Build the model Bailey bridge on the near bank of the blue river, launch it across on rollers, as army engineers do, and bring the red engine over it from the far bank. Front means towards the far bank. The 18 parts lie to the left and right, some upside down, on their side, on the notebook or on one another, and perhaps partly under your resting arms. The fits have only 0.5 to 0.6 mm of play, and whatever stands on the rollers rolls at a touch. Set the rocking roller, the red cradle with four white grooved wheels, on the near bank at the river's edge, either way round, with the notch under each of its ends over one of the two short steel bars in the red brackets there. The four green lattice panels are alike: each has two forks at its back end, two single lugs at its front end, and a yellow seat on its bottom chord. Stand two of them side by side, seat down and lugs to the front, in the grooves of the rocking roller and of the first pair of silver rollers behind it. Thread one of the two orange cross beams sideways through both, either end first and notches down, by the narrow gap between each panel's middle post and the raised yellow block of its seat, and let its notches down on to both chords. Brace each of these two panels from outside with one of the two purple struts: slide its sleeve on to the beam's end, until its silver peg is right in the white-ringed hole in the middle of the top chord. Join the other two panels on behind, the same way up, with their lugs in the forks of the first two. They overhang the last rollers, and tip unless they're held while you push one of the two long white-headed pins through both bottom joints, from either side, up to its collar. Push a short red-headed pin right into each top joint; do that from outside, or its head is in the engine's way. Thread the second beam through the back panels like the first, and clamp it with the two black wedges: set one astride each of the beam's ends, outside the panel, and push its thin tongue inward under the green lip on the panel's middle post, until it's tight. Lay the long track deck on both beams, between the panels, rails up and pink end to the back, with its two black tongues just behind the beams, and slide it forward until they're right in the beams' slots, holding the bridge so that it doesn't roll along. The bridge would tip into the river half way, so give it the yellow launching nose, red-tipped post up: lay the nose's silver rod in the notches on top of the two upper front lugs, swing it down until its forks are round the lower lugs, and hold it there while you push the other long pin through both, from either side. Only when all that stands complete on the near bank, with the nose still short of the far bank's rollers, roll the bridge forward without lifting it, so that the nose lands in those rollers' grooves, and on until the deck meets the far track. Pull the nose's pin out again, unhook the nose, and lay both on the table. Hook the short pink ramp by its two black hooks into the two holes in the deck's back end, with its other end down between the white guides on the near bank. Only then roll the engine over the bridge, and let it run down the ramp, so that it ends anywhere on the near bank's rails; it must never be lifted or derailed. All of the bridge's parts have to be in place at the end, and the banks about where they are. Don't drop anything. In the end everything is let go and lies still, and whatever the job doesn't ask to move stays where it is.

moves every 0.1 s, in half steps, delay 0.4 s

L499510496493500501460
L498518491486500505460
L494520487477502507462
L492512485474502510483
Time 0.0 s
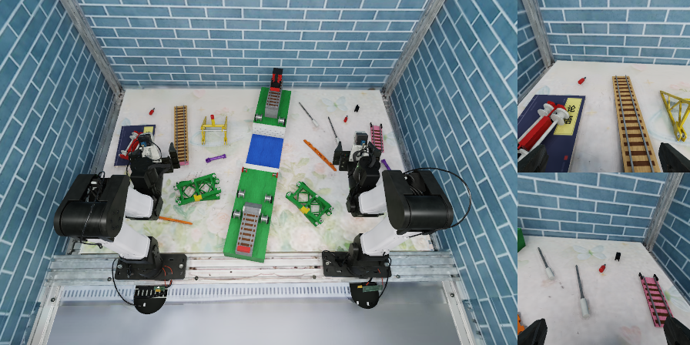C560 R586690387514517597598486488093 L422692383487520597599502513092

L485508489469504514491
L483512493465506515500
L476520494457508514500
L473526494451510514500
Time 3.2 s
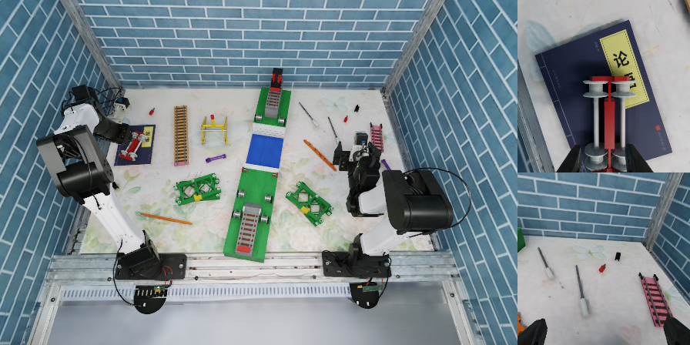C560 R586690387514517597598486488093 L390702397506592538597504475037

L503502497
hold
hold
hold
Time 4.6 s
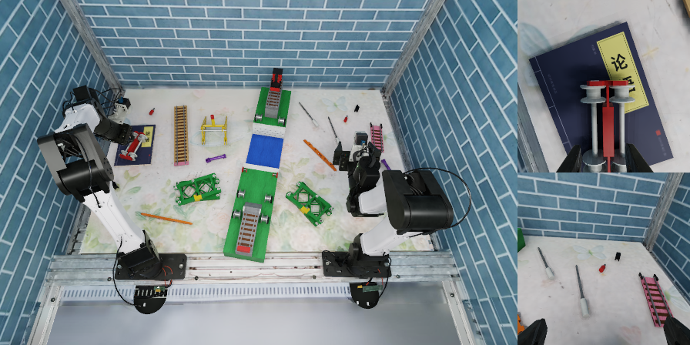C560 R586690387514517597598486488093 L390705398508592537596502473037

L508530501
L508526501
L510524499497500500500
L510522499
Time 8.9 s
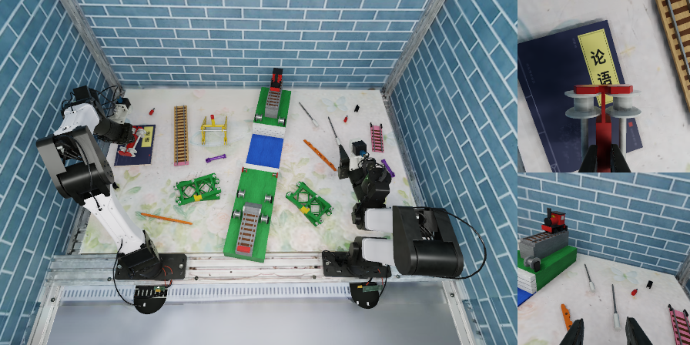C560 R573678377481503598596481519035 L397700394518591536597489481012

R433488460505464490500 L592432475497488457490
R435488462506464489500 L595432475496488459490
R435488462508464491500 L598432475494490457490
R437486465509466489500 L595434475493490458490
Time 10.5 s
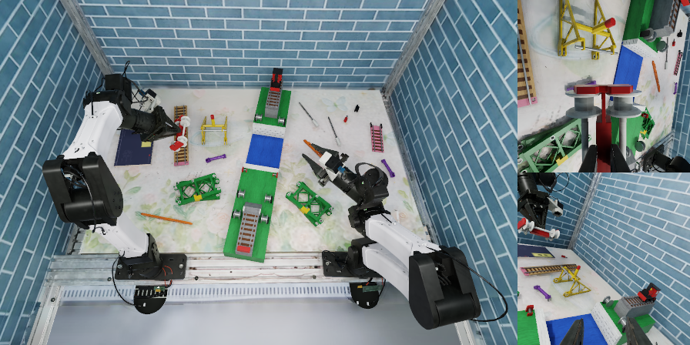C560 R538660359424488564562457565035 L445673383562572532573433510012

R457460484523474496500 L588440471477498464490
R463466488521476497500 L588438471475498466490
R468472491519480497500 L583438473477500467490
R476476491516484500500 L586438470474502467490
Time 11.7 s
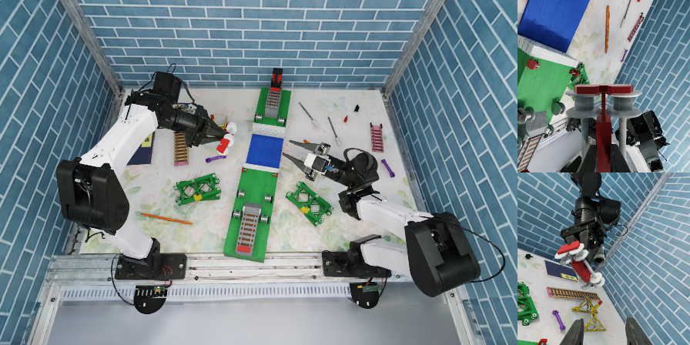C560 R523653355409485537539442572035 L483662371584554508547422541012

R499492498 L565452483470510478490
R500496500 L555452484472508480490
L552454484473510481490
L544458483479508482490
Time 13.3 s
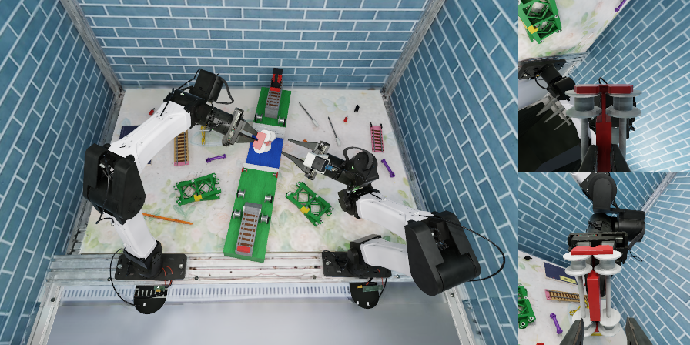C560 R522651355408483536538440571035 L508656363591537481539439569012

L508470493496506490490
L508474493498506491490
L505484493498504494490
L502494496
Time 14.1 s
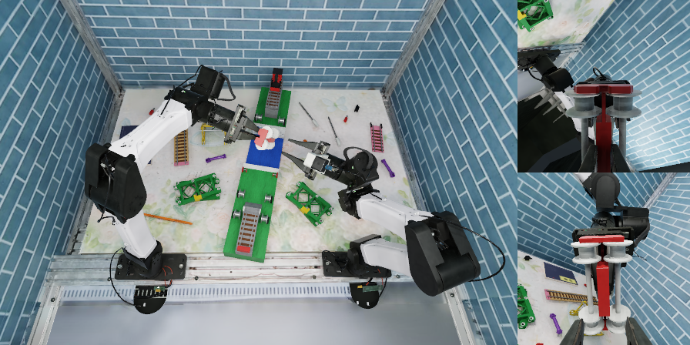C560 R522651355408483536538440570035 L510651362592532478538438569012

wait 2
R494498502
R490496504503500500500
R480494507
R472498514
R479502516
R482506519
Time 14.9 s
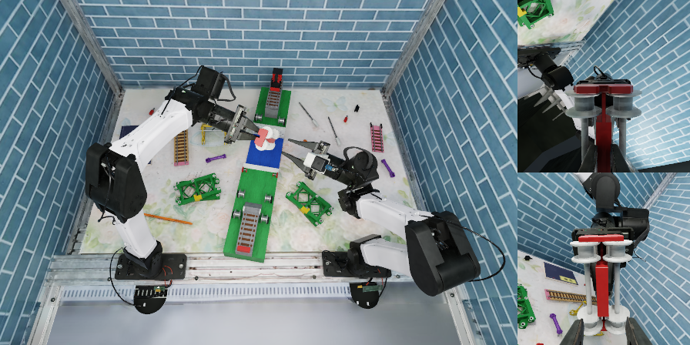C560 R522651355408483536538440571035 L510651362592532478538439569012

R483508517
R482508516
R483508517
R486506517499504498500
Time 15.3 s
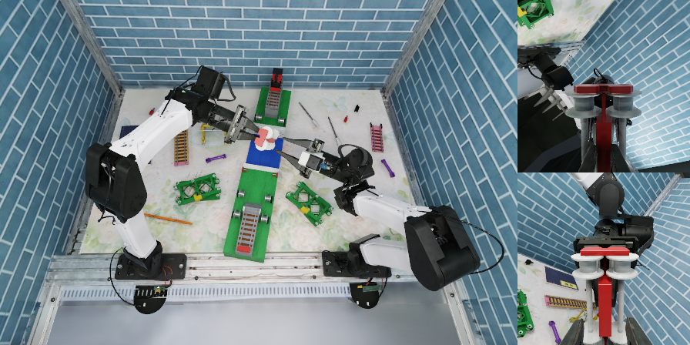C560 R518649355407482533537439570035 L510651362592532478538439569012

R483504517
R485504513
R486504512497502500500
R491508511
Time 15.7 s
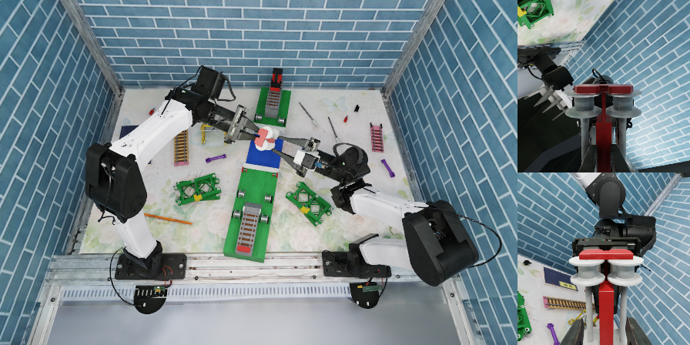C560 R515649356407482533537439570035 L510651362592532478538439569012

R495510512
R497510508
R498508507
R498508507
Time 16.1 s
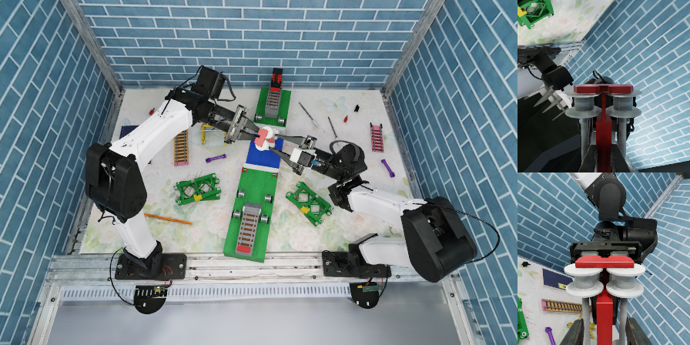C560 R513648356407482533537439570035 L510651362592532478538439569012

R498508507
R498506507500502500465
R500504506500502500465
R500500500503500500487
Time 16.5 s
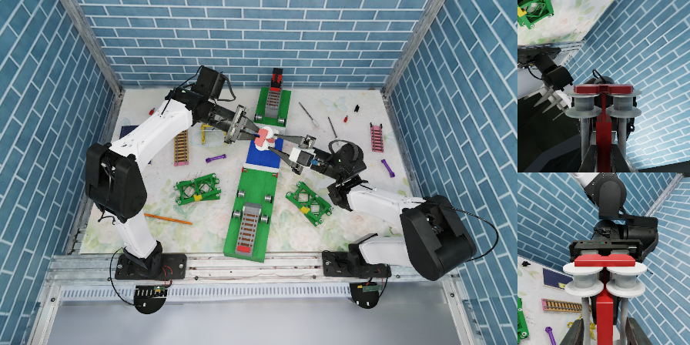C560 R513648357407483533537439570035 L510651362592532478538439569012

R499500498502500499489
R499500498500500500489
R499500498500500500489
hold
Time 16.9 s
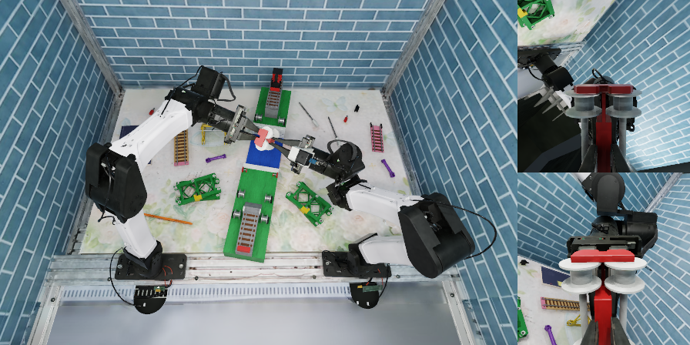C560 R513649358408483535538440570012 L510652362592532478538439570012

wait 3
L500500500500500500514
L500500500500500500508
L500500500500500500506
R504500502
R505500503
R505500503
R504500502
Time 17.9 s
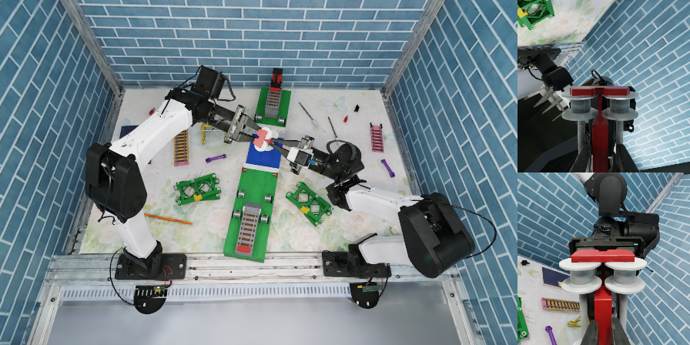C560 R512649357408483534537439570012 L510652362592532478538439569021

L498500501
L496502501
L490500501498500501500
L486500499
L476498500497502503500
L466498501494502502500
L462498502494502502500
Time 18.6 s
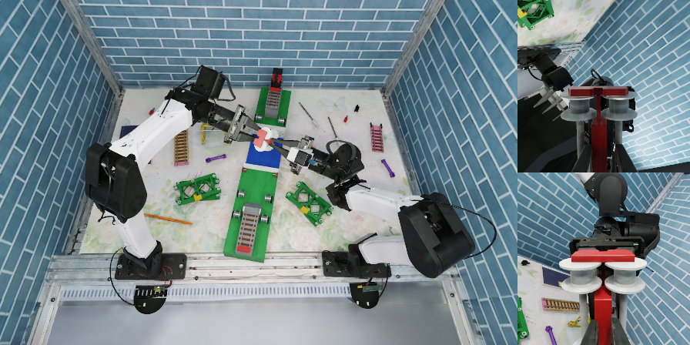C560 R512649357408483534537439570012 L510652362592532478538439569020

L464500502494502500500
L470504497494504500500
L476502497494504500500
L480502496493504498500
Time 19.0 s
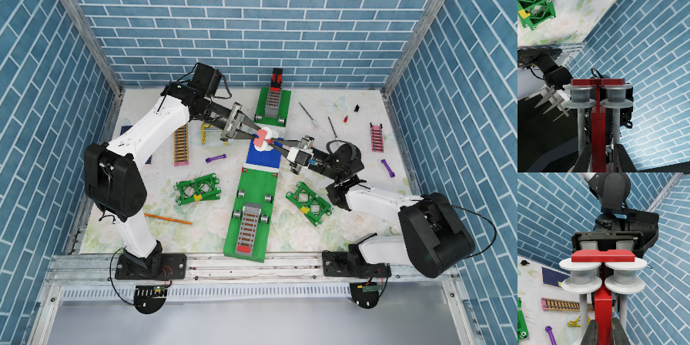C560 R512649357408483534537439570012 L507650363592533479538439569020

L483500499496502498500
L484502500
L486500505497502497500
L489500502
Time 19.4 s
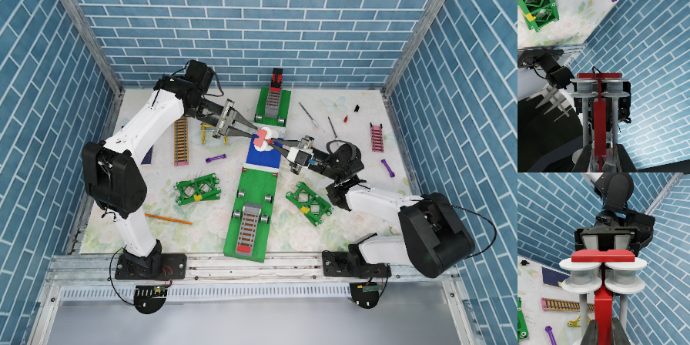C560 R512649357408483534537439570012 L502649364592534479538439569020

L492504499
L496504495495502497500
L497504497495502497500
L497504497495502497500
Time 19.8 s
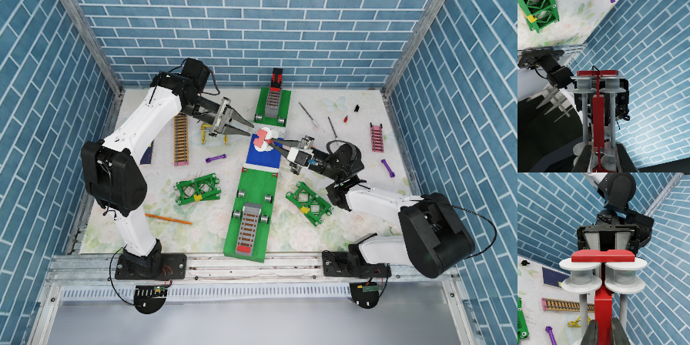C560 R512649357407483534537439570012 L500648365592534480538438569020

L497506497493502498500
L499506498
L499504498
hold
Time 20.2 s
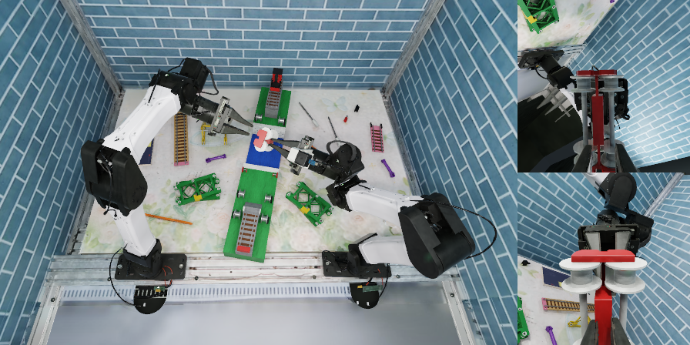C560 R512649357407483534537439570012 L500648365592534479538438568020

hold
hold
hold
R507506505492500497490 L494502500510500502540
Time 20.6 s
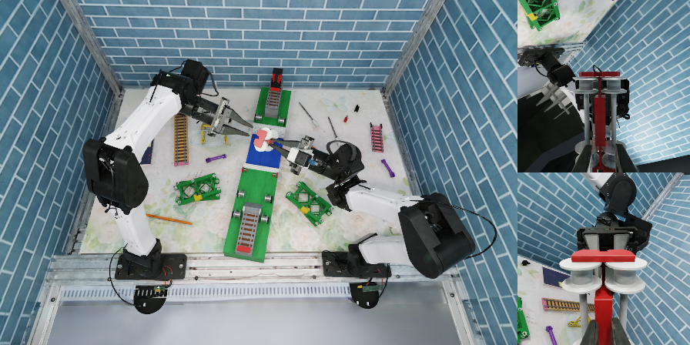C560 R512649357407483534537439570012 L499649365592532478538439569020

R515512508485500492490 L487506501515502505540
R530512513477502489490 L477512501531506508540
R539510517471504485490 L467518502543508513534
R539508517467504484490 L462528502551510516525
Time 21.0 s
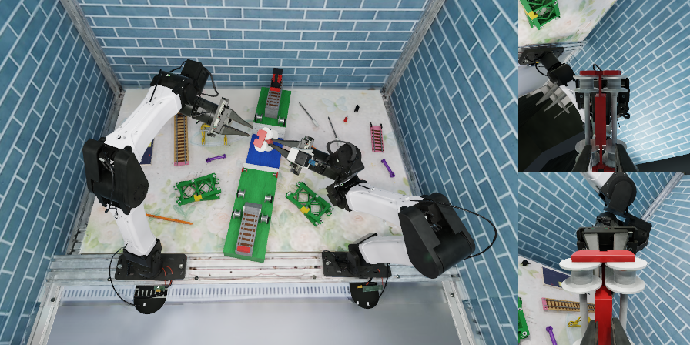C560 R512649357407483534537439571012 L499648365592532478538439569029

R534508518464504481490 L459536499554510519509
R527516516463506479490 L459538496557512519500
R523528517461506476490 L459540493557514519500
R517538514459506472490 L458542492558516521500
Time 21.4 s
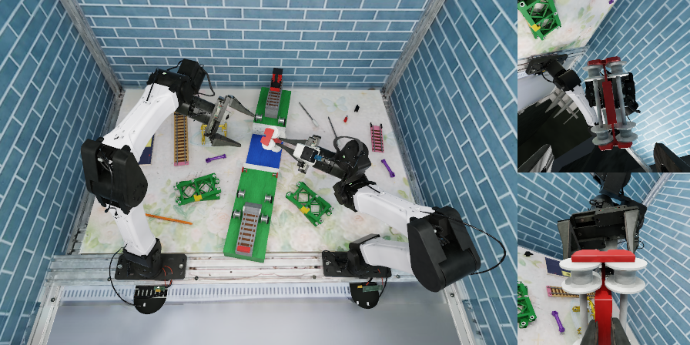C560 R518651359408491539537444574012 L496649366591535480540431560088

R517542514460506469490 L458544492558518521500
R511544509461506468490 L457548490557520522500
R509548508463506463490 L455548491557520522500
R506554510463508461490 L457550493558522524500
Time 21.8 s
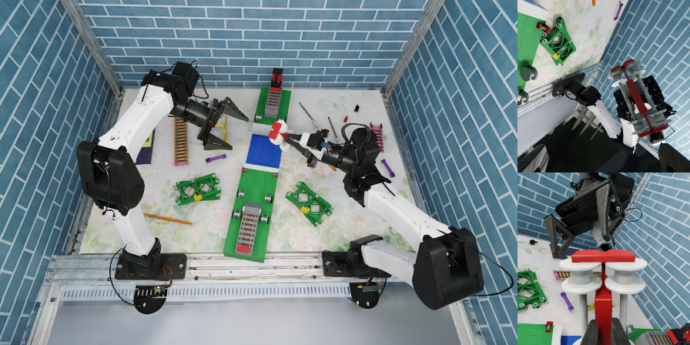C560 R523652362410506544536454581012 L491654366588545484547422540092

R503560513462508459490 L455550494556524525500
R498562510462506456490 L456550496556524525500
R494562505463504455490 L455552497556526525500
R493560504466502455490 L456554496555526526500
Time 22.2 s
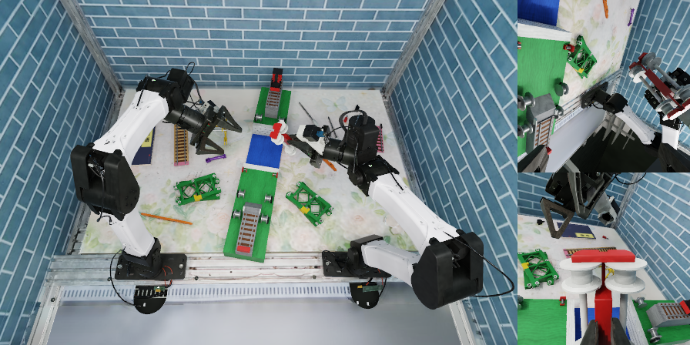C560 R526656364414527544534465587012 L486661364583555488556419518092

R491560502468502454490 L456552498555528526500
R489560502469502453490 L457552500553530528500
R484560500469500453490 L456552501553530528500
R482558500471500451490 L456552501552532529500
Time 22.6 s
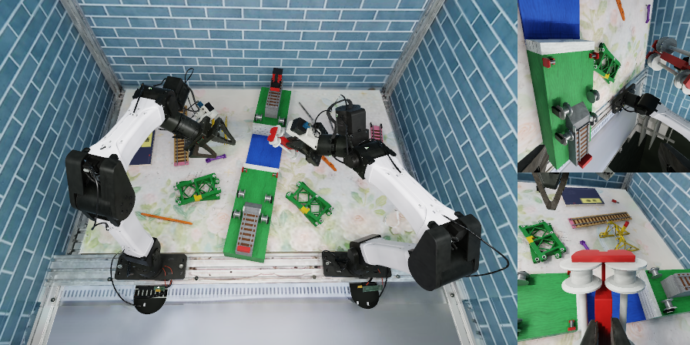C560 R525664367424551540532475592012 L480669363576564491564423494092

R480558499471498451490 L455552500552532529500
R475560495472498450490 L456552501550534530500
R472560492472498450490 L456554501548534530500
R465558491473498451490 L459552504548536530500
